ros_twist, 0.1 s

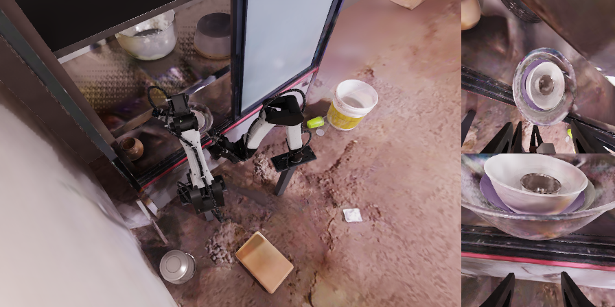R 193 125 485, 81 38 -45, 43 -90 1, 51. L 209 233 675, 65 4 -76, 62 -60 50, 63. Camera -445 258 1488, 48 -18 -86, -35 -94 0

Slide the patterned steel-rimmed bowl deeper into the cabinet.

right_twist: {linear: {x: 0.070, y: 0.036, z: 0.001}, angular: {x: -0.03, y: -0.01, z: 0.05}}
right_gripper: {position: 0.050}
left_twist: {linear: {x: 0.000, y: 0.000, z: 0.000}, angular: {x: 0.00, y: 0.00, z: 0.00}}
left_gripper: {position: 0.064}
